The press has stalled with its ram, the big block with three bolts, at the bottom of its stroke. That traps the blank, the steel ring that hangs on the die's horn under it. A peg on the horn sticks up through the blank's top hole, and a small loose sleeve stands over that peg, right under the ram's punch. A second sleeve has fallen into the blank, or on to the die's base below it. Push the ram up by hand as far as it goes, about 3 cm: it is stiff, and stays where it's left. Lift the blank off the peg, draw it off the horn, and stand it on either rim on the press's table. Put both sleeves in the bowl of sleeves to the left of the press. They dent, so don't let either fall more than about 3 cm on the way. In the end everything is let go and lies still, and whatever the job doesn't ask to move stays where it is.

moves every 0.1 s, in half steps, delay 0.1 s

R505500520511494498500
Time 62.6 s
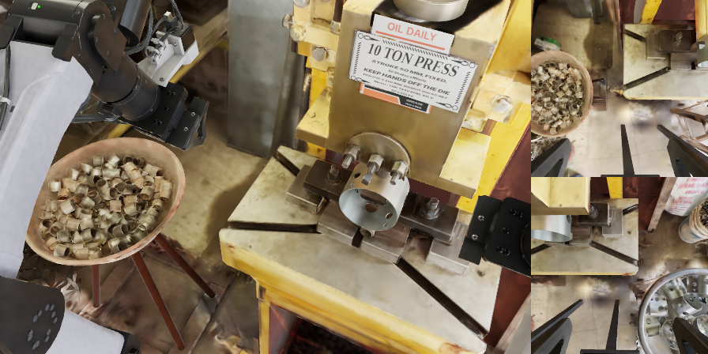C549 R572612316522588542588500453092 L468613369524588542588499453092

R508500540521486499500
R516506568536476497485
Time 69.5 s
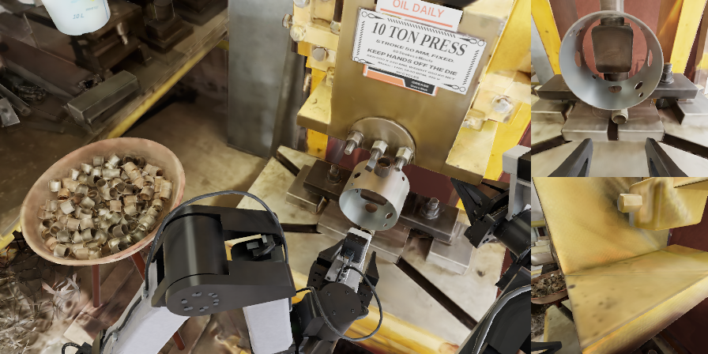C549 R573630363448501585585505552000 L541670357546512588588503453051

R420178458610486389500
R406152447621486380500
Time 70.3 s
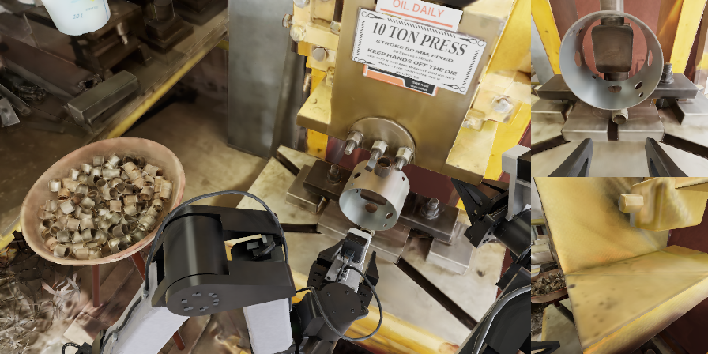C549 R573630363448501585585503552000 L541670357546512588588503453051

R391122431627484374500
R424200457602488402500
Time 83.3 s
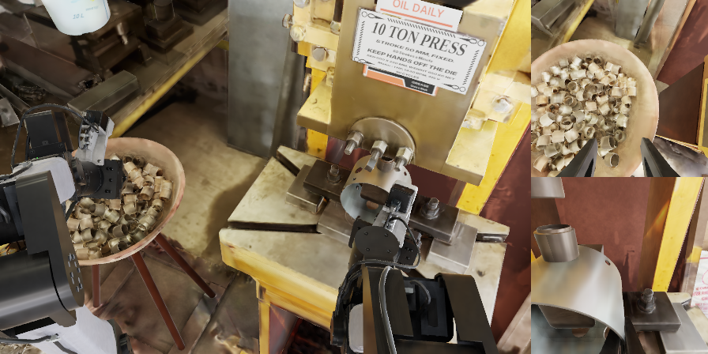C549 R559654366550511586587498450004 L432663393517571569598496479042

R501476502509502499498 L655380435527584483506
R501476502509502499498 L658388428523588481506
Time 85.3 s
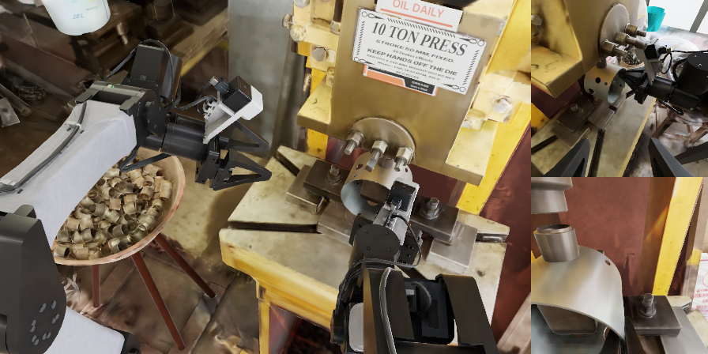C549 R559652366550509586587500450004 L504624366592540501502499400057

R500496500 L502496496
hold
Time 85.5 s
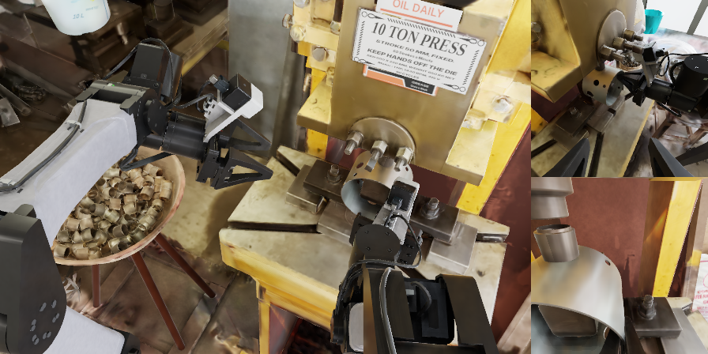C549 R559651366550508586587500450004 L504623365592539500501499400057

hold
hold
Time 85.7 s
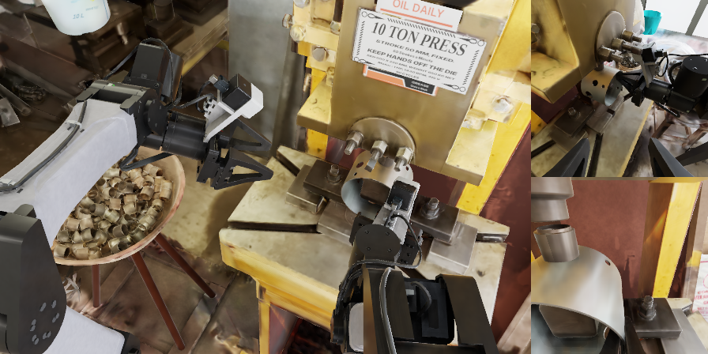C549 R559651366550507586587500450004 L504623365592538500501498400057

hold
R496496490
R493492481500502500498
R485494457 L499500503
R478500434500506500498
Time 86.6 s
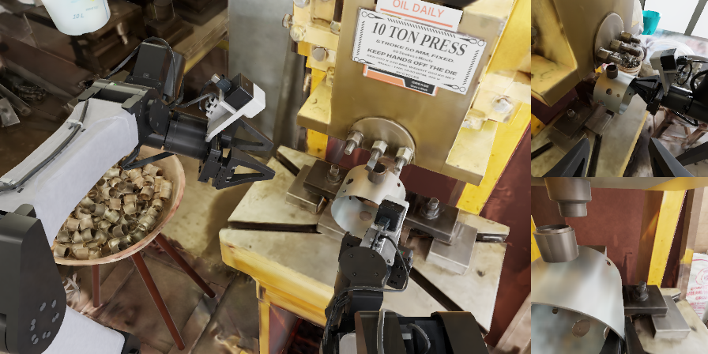C549 R552649356551507586586498449004 L505623365592538499500498400057

R425520474500508504498 L549536514503492501500
R432534478495508503498 L552548515501490502500
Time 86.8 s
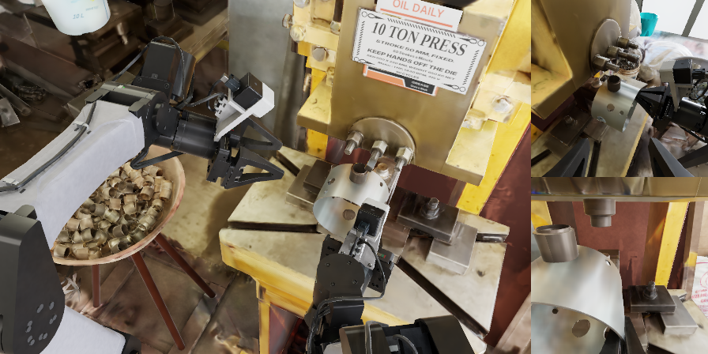C549 R543647355549504587587500451004 L509623364593537497498499400057

R457540484492508503498 L540544515502490503500
R473544491489506502498 L528532518504492502500
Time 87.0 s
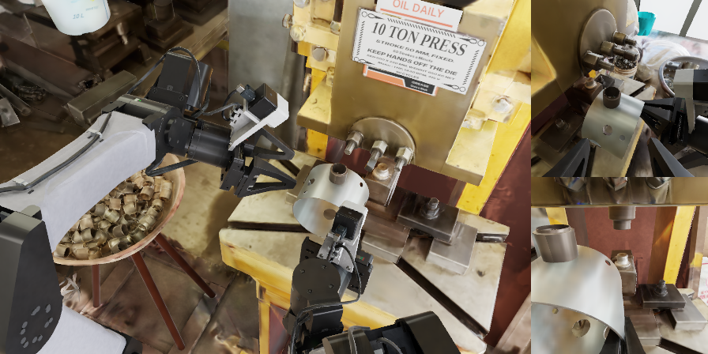C549 R535647353548503588588501452004 L514627362592538495496497400057

R491540494489506502498 L514524522504490502500
R500534496491506501498 L504526521502490503500
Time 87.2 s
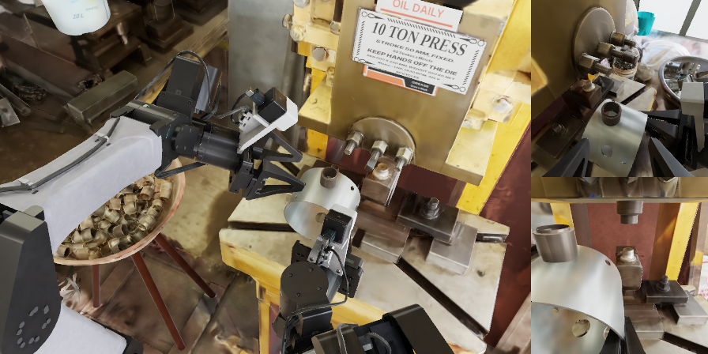C549 R534648353548503588588501452004 L516627363593537496496498400057

R501532497491506501498 L499524517502490503500
R501534497491504501498 L499522517502490503500
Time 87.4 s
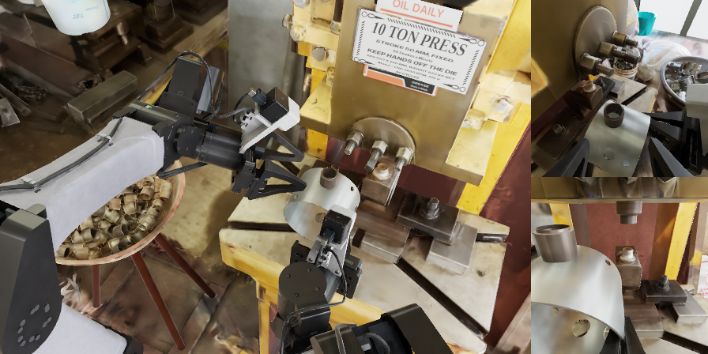C549 R534648353549503587587501451004 L516627363593537496496498400057

R499534498491504501498 L498522515502492503500
R499536498488502500498 L498522515502492503500
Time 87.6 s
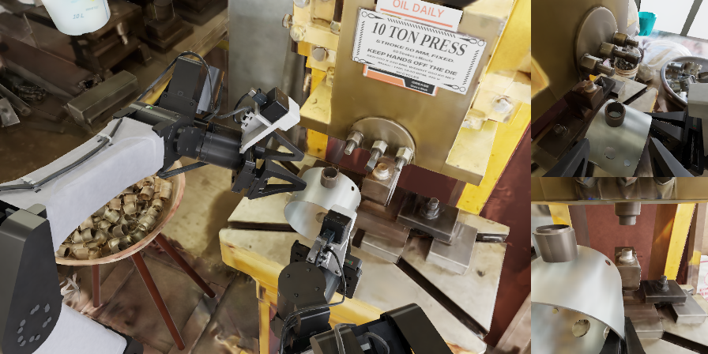C549 R534648353550503587587501450004 L516628363593538497497498400057

R499530498491502501498 L498518513502492503500
R502520499493502500498 L499510510501494502500
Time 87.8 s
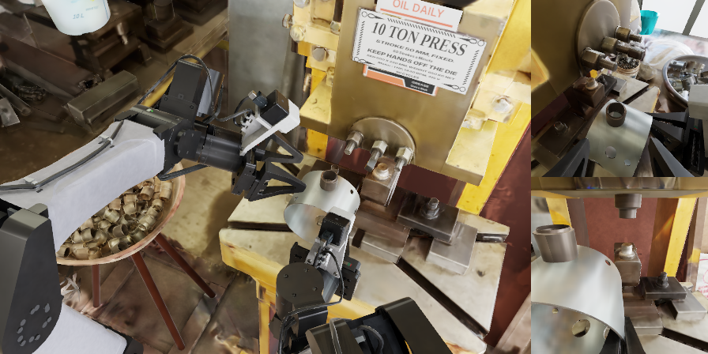C549 R534650353550504587587501450004 L516629364592538498499498400057

R502518499493502500498 L500504507
R500514500
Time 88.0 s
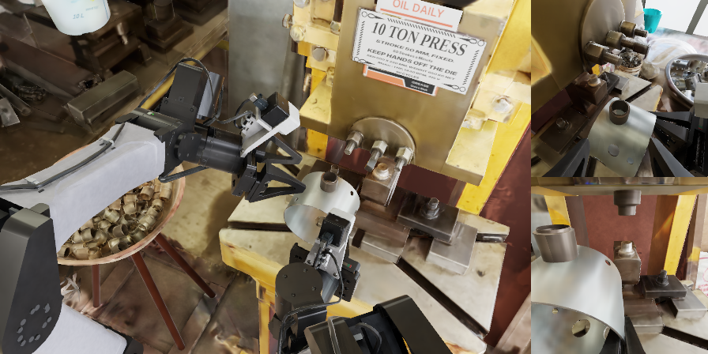C549 R534650353550505586586501449004 L516630365592539500500498400057

R500510500
R500508500
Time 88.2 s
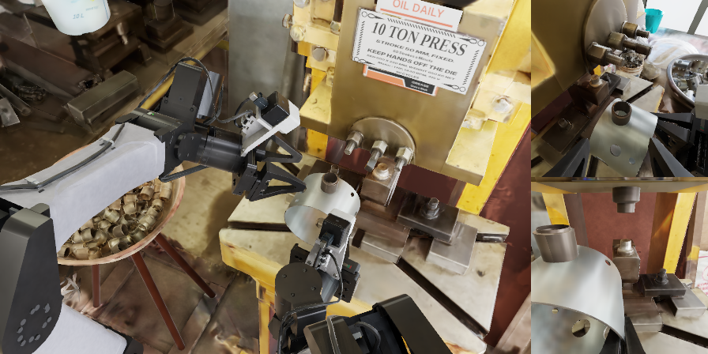C549 R534651353551506586586501449004 L516630365592539500501499400057

R500506500
hold
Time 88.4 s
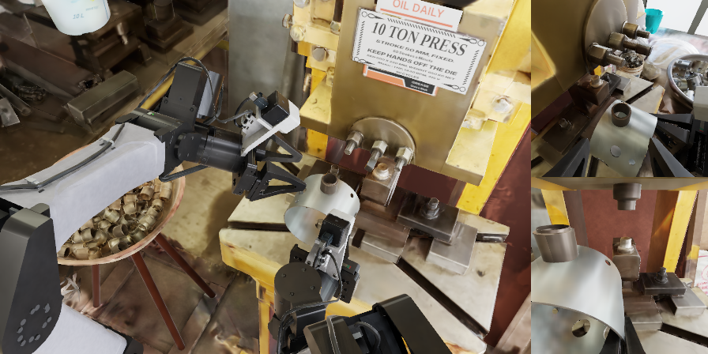C549 R534652353551507586586500449004 L516630365592539500501499400057

hold
hold
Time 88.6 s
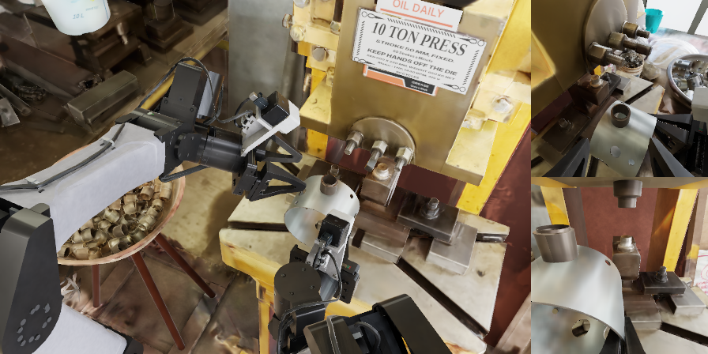C549 R534652352551507586586499449004 L516630365592539500501499400057

hold
hold
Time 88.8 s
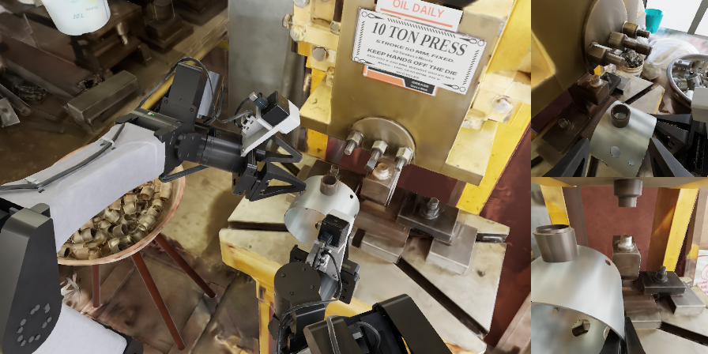C549 R534652352551507586586499449004 L516630365592539500501499400057

L506502501
L513502506502498499500
L530510507
L545516508
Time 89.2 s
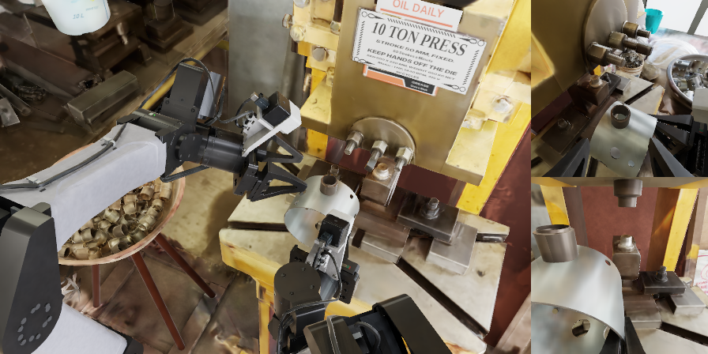C549 R534652352551507586586499449004 L517631365592539500501499400057

L555522509502496499494
L557524509503496498494
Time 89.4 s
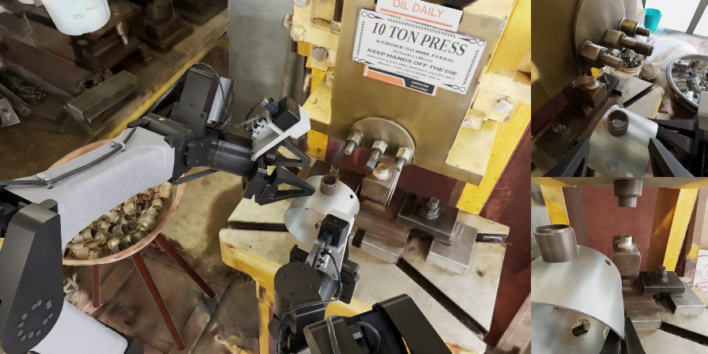C549 R534652352551507586586499449004 L520633364592539499500498400056

L546518509503496498495
L534512509504498500500
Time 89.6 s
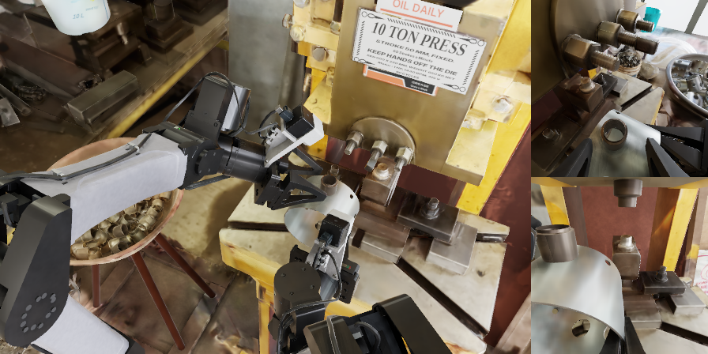C549 R534652352551507586586499449004 L525636364592540498499497400051

L518502510506496499500
L511496510506496499500
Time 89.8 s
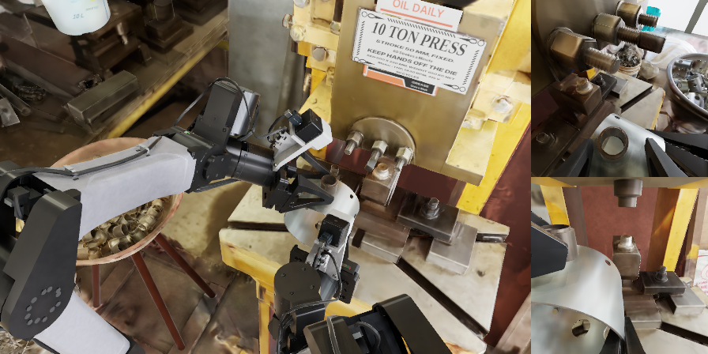C549 R534652352551507586586499449004 L527638364592540498499497400050

L507494507
L504492507
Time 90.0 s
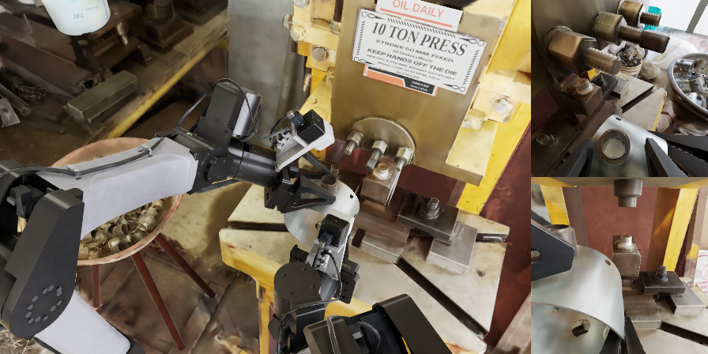C549 R534652352551507586586499449004 L527638364592540499500497400050

L503494505
L503494505
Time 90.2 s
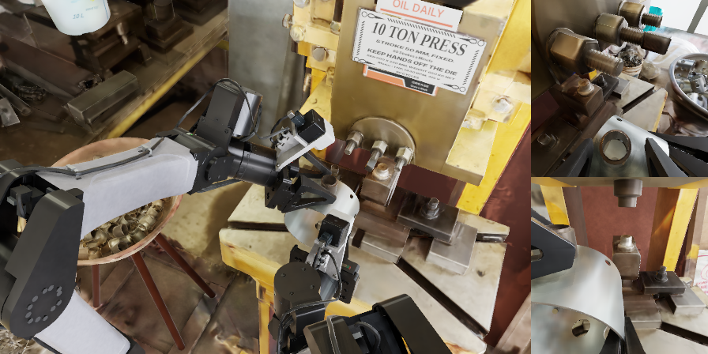C549 R534652352551507586586499449004 L528638364592540499500498400050

L503494505
L504496502
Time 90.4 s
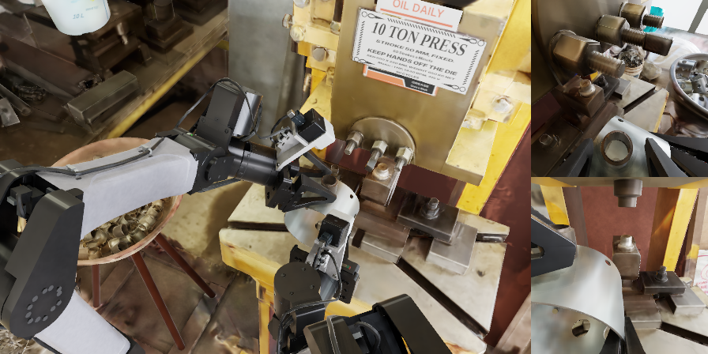C549 R534652352551507586586499449004 L528637365592540500501498400050

L501496502
hold
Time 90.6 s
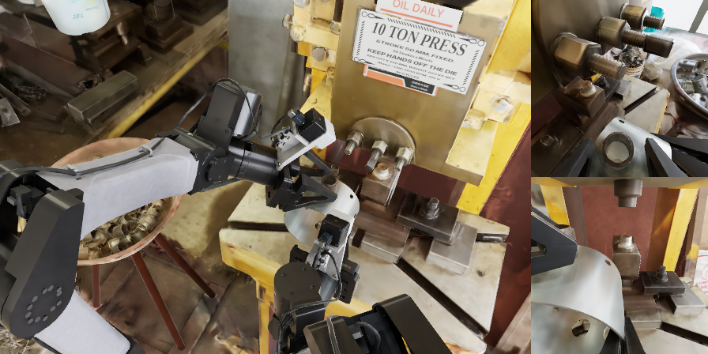C549 R534652352551507586586499449004 L528637365592539500501499400050

hold
hold
L500498500500500500483
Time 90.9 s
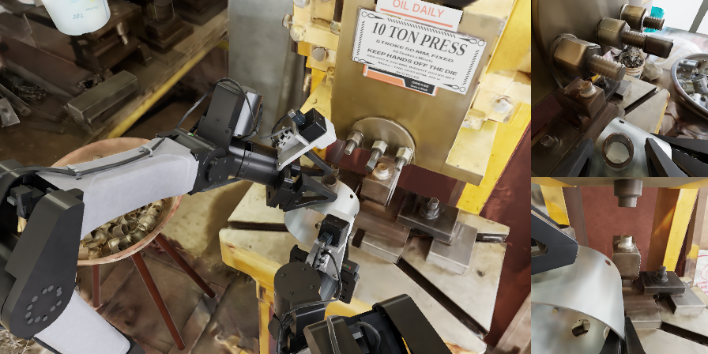C549 R534652352551507586586499449004 L528637365592539500501499400050

L500498500500500500483
L500498500500500500491
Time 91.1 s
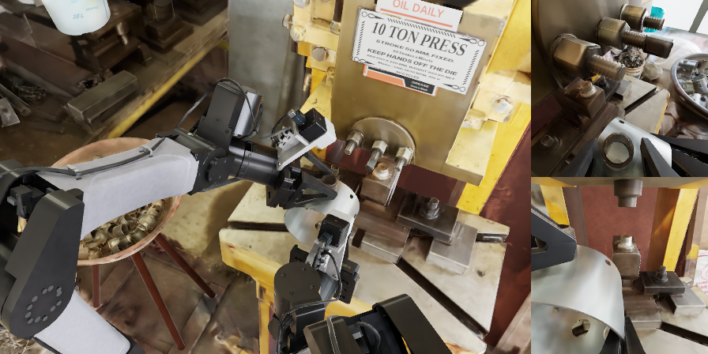C549 R534652352551507586586499449004 L528637365592539500501499400034

hold
hold
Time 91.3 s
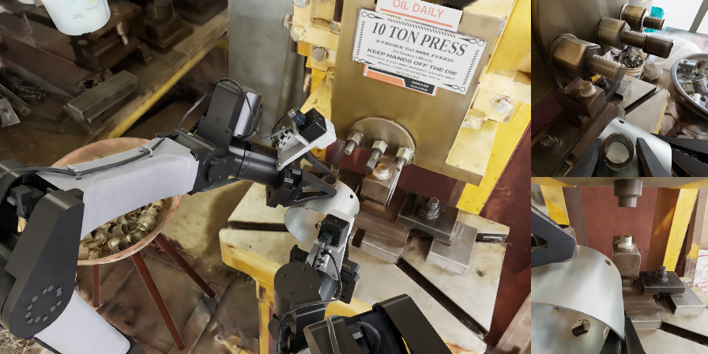C549 R534652352551507586586499449004 L528637365592539500501499400033

hold
L500498500500500500489
L500498500500500500489
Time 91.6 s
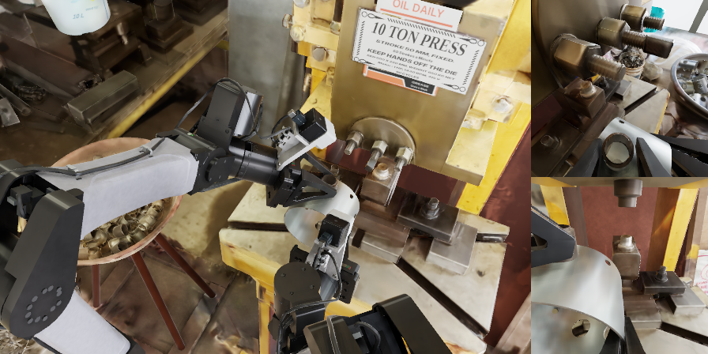C549 R534652352551507586586499449004 L528637365592539500501499400028

L500498500500500500494
hold
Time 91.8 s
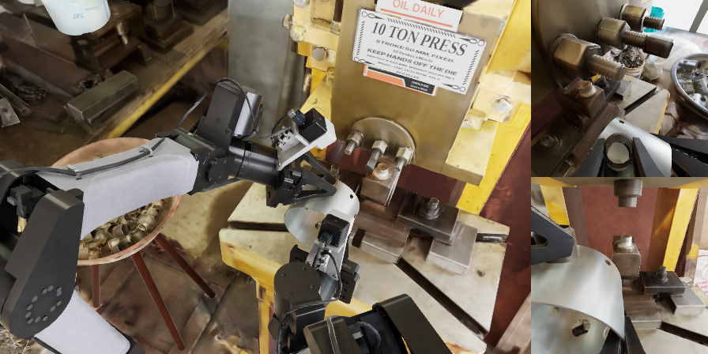C549 R534652352551507586586499449004 L528637365592539500501499400026

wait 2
L500498500500502500490
L499500498
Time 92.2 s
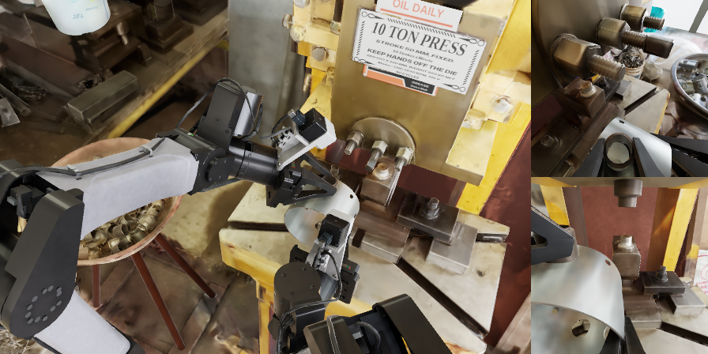C549 R534652352551507586586499449004 L528637365592539500501499400026

R500500500 L492476495
R500502500 L483450492501504497490
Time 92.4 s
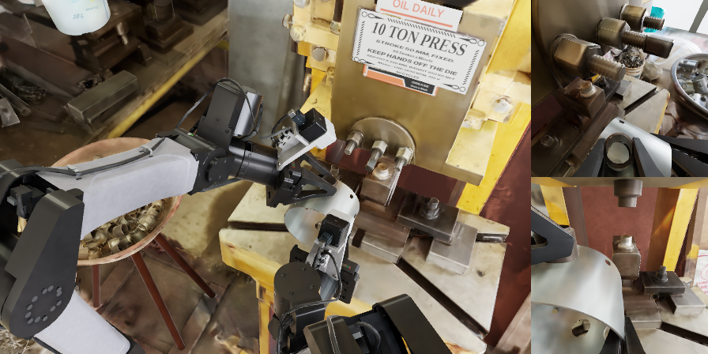C549 R534652352551507586586499449004 L528637365592540500501499400026

R506510494493498500498 L466436495502498499490
R511516488487498501498 L451428497504492500490
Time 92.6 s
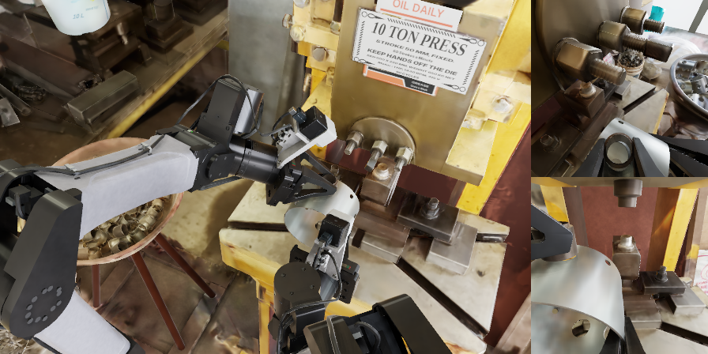C549 R534652352551507586586499449004 L527635365591540500501498400026

R517530478479498504498 L414458502499474506490
R523540469472498508498 L387494504491456512490
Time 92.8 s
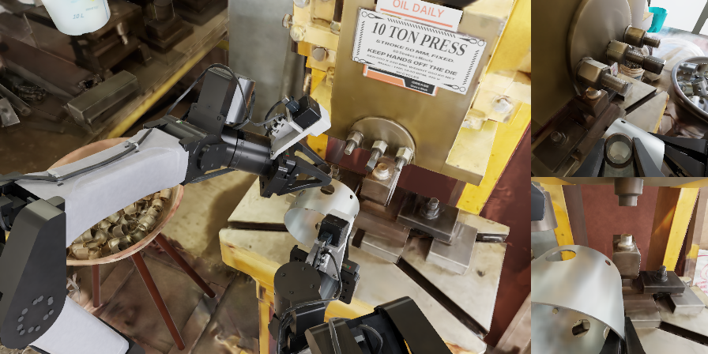C549 R535652352551508586586498449004 L524630365592540504505499400026

R532546461465500512498 L359534519486436518490
R537554454459502514498 L345570530476422522490
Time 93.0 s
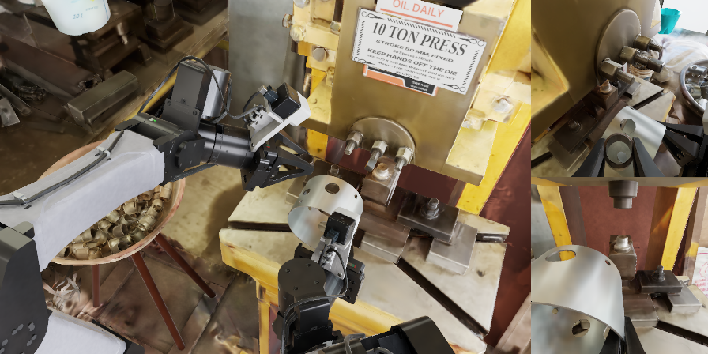C549 R537651351551513585586499449004 L513627367589541518520501402026

R539556450456502516498 L346590555475416520490
R538556448454504517498 L352594573478414518490
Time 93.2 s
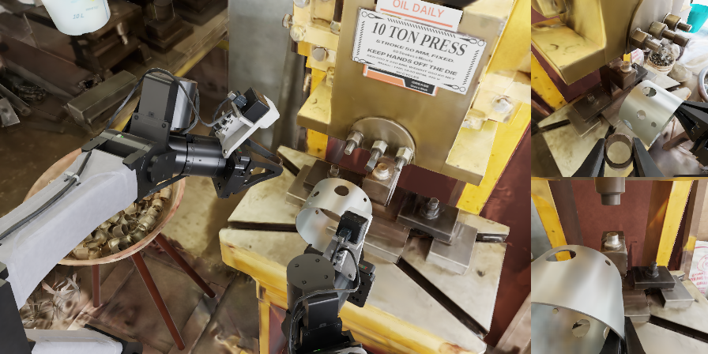C549 R540651349551517584585500448004 L503631370584545531535498406026

R541558444453504520498 L354610576474414519490
R541552441453504522498 L354614579474414519490
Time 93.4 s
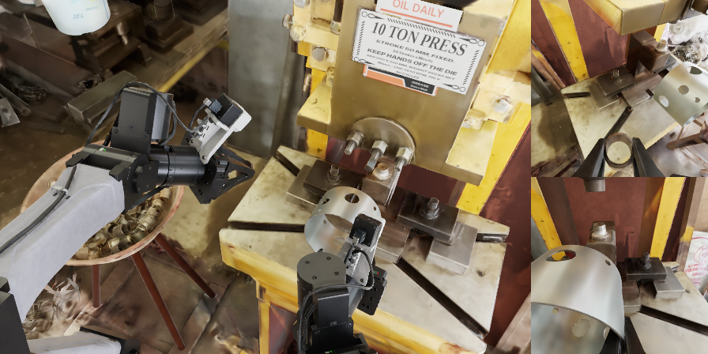C549 R543652345551526582585499447004 L492639374573552544555494416026

R542548439452506525498 L352606580478412518490
R539546434450506529498 L350602581480412517490
